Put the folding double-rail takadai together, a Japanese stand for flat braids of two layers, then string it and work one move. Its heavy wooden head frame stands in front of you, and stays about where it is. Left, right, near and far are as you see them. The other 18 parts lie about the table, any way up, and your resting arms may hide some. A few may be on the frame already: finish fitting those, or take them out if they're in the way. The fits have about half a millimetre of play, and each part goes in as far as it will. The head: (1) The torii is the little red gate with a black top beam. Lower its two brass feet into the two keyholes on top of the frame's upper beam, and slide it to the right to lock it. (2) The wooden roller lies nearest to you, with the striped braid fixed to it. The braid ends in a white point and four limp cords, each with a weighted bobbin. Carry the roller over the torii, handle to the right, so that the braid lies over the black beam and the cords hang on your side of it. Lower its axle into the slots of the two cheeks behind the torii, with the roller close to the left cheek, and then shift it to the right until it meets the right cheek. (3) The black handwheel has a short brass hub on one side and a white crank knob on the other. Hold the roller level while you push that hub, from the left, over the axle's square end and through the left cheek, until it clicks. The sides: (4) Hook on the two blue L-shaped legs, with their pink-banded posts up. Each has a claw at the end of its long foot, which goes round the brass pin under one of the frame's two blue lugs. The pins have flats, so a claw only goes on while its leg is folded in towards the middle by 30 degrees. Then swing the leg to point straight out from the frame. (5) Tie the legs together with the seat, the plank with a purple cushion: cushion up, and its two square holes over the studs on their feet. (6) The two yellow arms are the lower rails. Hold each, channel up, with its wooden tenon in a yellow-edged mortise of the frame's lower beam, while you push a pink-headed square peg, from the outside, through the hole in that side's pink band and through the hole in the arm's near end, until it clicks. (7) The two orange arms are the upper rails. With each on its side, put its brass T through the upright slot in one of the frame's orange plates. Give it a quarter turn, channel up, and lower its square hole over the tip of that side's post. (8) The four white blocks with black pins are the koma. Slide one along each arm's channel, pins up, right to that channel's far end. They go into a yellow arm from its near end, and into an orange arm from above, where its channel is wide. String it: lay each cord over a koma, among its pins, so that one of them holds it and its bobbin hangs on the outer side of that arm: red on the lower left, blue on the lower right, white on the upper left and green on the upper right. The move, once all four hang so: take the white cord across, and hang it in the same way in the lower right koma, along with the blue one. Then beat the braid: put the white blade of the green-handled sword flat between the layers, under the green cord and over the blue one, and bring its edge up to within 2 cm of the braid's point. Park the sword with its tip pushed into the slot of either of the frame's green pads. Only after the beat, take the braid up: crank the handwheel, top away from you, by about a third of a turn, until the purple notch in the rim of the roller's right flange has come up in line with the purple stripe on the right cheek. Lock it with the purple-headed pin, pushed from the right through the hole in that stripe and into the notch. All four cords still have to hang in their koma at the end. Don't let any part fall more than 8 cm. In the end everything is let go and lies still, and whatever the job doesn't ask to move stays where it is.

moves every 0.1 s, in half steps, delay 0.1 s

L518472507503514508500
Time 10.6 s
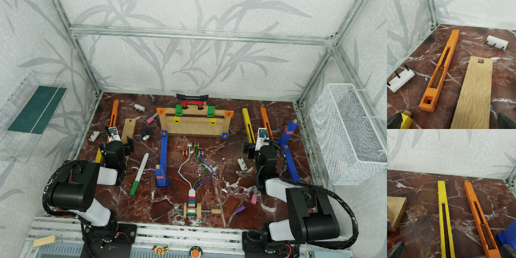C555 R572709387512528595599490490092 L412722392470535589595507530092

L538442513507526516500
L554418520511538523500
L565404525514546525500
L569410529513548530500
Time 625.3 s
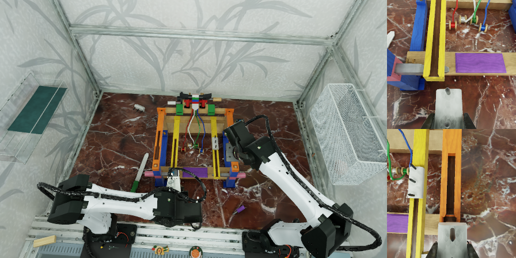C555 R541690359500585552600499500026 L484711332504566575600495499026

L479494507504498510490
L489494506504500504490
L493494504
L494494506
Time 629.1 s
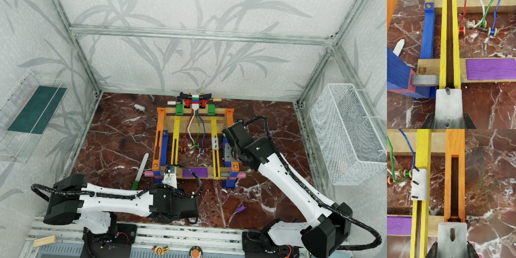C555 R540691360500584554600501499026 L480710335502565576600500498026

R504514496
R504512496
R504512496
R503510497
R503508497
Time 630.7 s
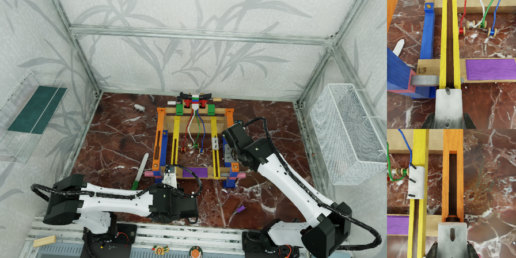C555 R540692359501585553600500498026 L480710336501564576600500498026

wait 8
L501500499
hold
hold
hold
hold
hold
R500506500 L501500501
R500508500 L503500506
R500510500 L501500507
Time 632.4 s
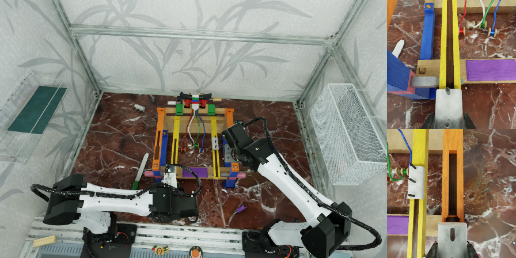C555 R540693359501585552600500498026 L480711336502564576600500498026

R499508501 L503498508
R500508503 L504498507
R500508503 L506498508
R500508503 L504500507
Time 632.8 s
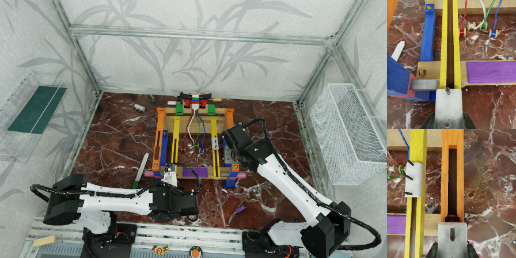C555 R540694359501585552600499498026 L480711337501564577600500498026

R500506503 L504500504
R500506503
R500506503
R500506503
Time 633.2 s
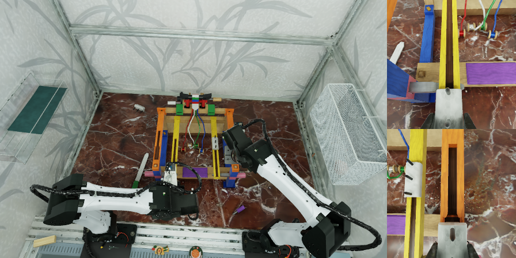C555 R540694359501585552600500498026 L480710337501564577600500498026

R500506503
R500506503
R500506503
R500506503
R500506503
R500504506 L501500504
R499504507 L501498507
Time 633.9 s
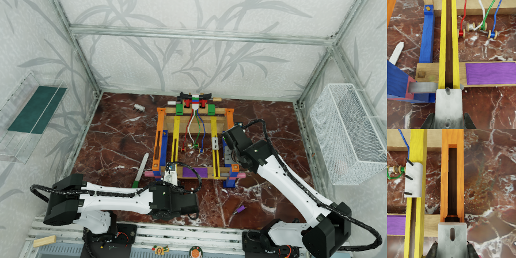C555 R540694359501585553600500498026 L480711338501564577600500498026

R499504510 L503500511
R499504513 L501500513
R499504516 L501500516
R499504518 L501500516
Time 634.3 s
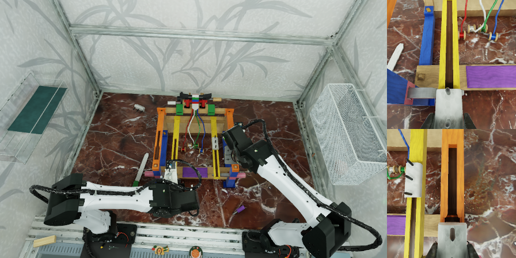C555 R540694359501585553600500498026 L481710340501565576600500499026

R497504520 L501500516
R497502523 L501500518
R497502523 L500500520
R497502520 L500500520
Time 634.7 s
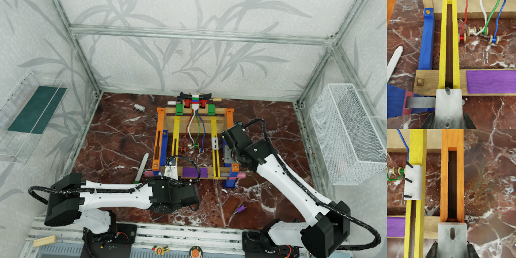C555 R540695360501585553600500498026 L481710343501565576600500499026

R497502517 L501500518
R497502514 L501500518
R497502514 L501500518
R499502513 L502500521
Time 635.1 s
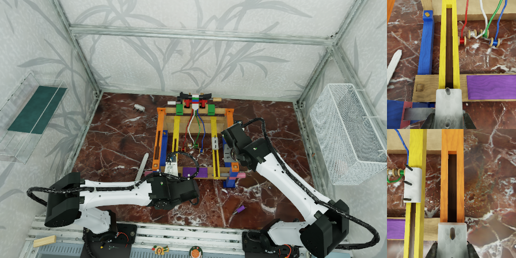C555 R540695361502585553600499498026 L481710345501566575600501497026

R497502511 L502500521
R497502511 L500500523
R497502511 L501502516
R497502511 L501502513
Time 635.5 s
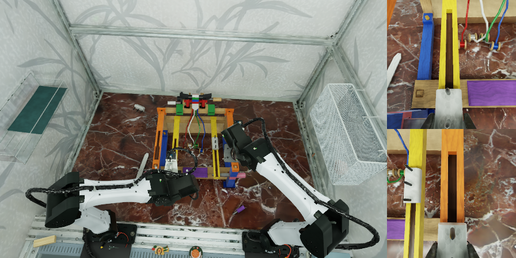C555 R540695361502585553600499498026 L480710348501565576600500498026

R497502511 L503502508
R497502511 L501502504
R497502511
R497502511
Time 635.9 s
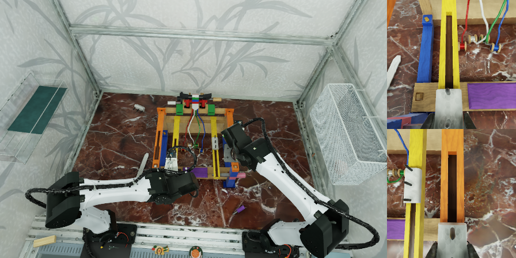C555 R540695361502585553600499498026 L481710349501565576600500498026

R497502511
R497502511
R497502511
R497502511
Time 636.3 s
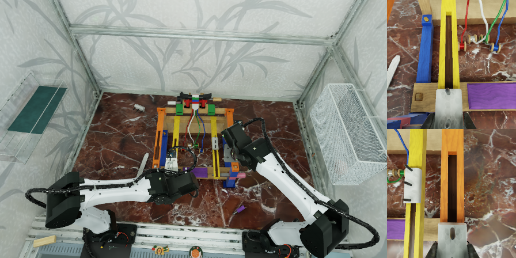C555 R540695361502585553600499498026 L481710349502565576600500498026

R497502511
R499502518 L500500500503500500514
R497502525 L499500501503500500510
R497502531 L499500501492500500505
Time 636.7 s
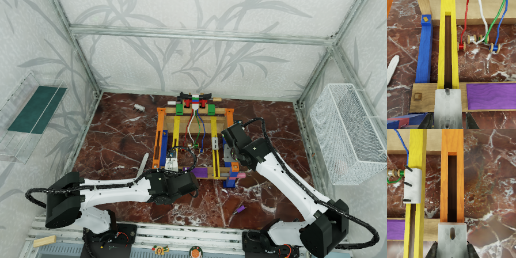C555 R540695362502585553600499498026 L481711349502565576600499498038

R497502534 L499498501480498500500
R497502534 L500498500472498500500
R499502535 L504496496465500499500
R499500535 L504502490460502503500
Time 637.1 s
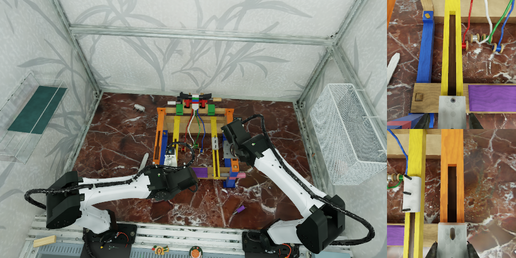C555 R540695366502585553600499498026 L480710351502571571600497501037

R497500534 L501510484458504506500
R499500533 L501514482455506506500
R499500533 L501514479455506506500
R499500535 L500512477455506506500
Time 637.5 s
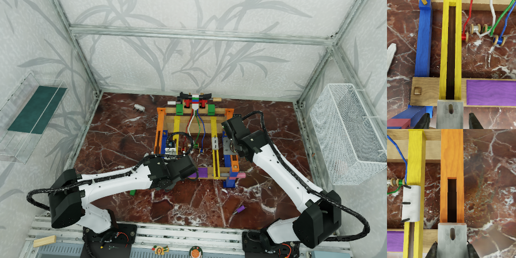C555 R540695369502585553600499498026 L480710352502582558600497502037

R499500535 L501510476453506504500
R499500535 L500510477453506504500
R499500535 L500508477453506504500
R499500535 L500508475453508504500
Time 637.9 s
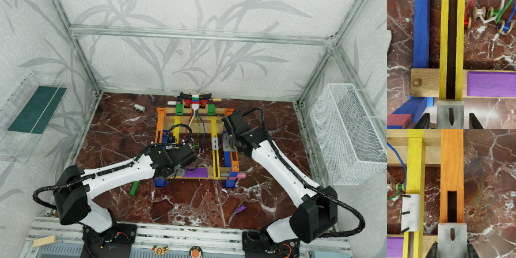C555 R540695373502585553600499498026 L480710352502591542600497502037

R500500537 L500508472453508504500
R500498534 L500506472462506504500
R500500534 L500506475473506504500
R500500528 L500504475482504504500
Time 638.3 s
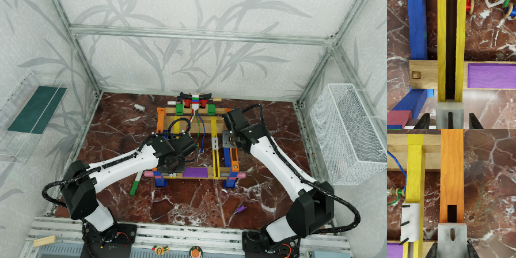C555 R540695376502585552600499498026 L481711351502596528600498501037

R500498528 L500502480486504503500
R500498528 L501500484489502503500
R500498528501498501500 L501500487490502501500
R500498523 L501500487492500503500
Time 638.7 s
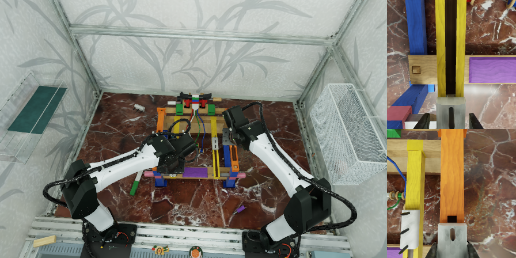C555 R540695379502585552600499498026 L480711350501597526600498500037

R500498517 L501500490492500503500
R501498516 L501500490492500503500
R500498514 L501500490493500501500
R500498514 L501500490493500501500
R500498514 L501500490493500501500
R500498514 L501500490493500501500
R500498514 L501500490493500501500
R500498514 L503498492493500501500
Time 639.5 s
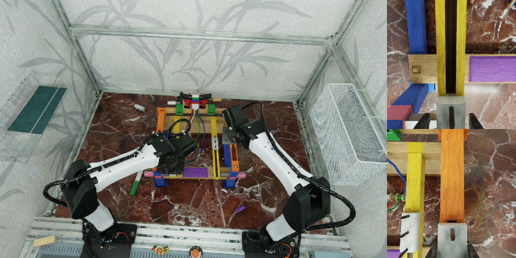C555 R540695379502585553600499498026 L480711349501597524600499500037

R500498511 L501500493
R500498508 L500500494
R500498506 L499502496
R500498506
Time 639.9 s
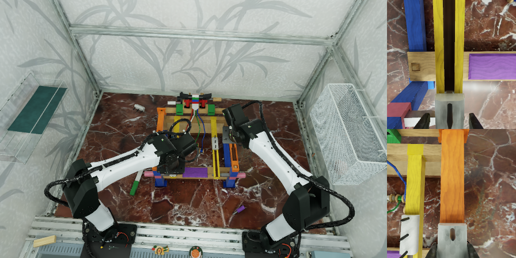C555 R540695380502585553600499498026 L480711349501597523600499500037

R500498506
R500498506
R499494501 L500500497499500501495
R499488496 L500500497499500501495
R499488496501498501514 L501500499500500500495
R499488496501498501514 L501500499500500500495
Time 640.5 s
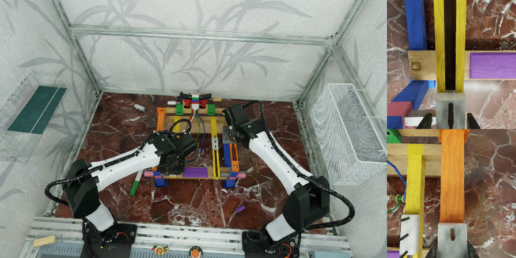C555 R540695380502585553600499499031 L480711348501597522600500500032

R499488496501498501509 L501500499500500500495
R499488496 L501500499500500500495
R499488496 L500500500500500500495
R499490496 L499500499500500500495
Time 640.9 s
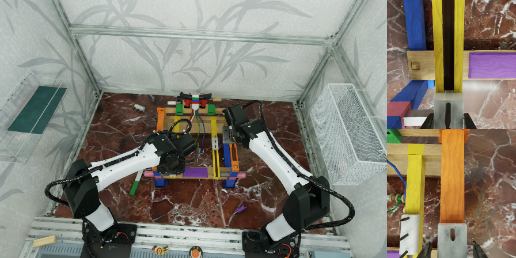C555 R540695380502585553600499499039 L481711348501598522600499500027

R499490496 L499500499500500500495
R499490496 L499500499500500500495
R499476487 L499500499500500500509
R498464479
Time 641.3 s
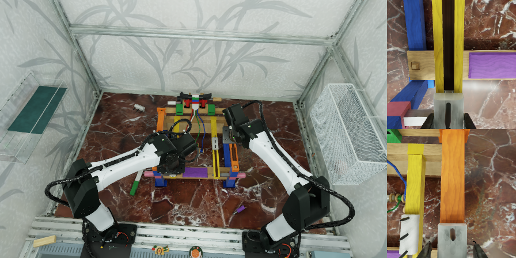C555 R540695380502585553600499499039 L481711348501598522600499500026

R500456475
R501462476
R498468476500502500500
R497476477
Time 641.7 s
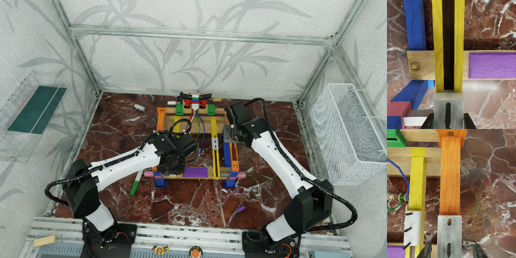C555 R541690378501585553600499499039 L481711348501598522600499500026

R497478477
R501478479
R501478479
R501474479
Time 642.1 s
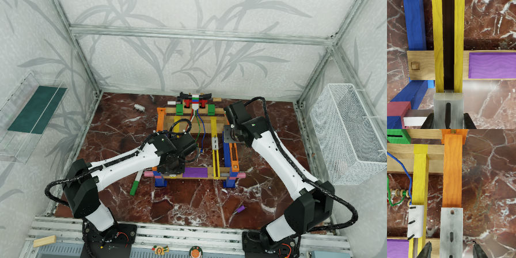C555 R540688376501586552600499500039 L481711348501598522600499500026

R501474482
R503478486
R503484489
R503486492
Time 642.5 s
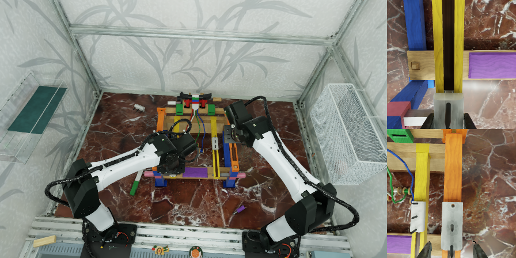C555 R540686375501586552600499500039 L481711348501598522600499500026

R503488492
R501488493
R501486493
R501486493
R501486493
R501486493
R501486493
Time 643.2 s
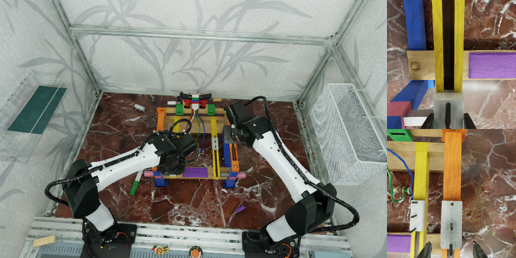C555 R540686374501586551600498500039 L481711348501598522600499500027

R501488496
R501492499
hold
hold
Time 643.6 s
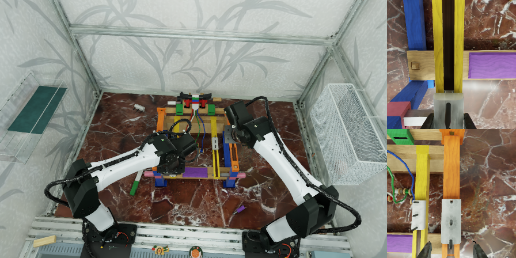C555 R541684374502585553600499498039 L481711348501597522600499500027

hold
L500500506
L500500511
L500500517
L500500523
L500500528
L502500533
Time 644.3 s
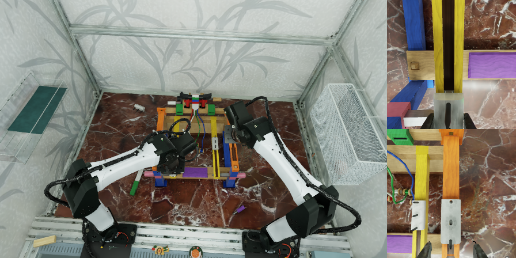C555 R541684374502585553600499498039 L480711349502598521600498499027

L502500538
L502500541504500504500
L502500544506500503500
L502500541506500503500
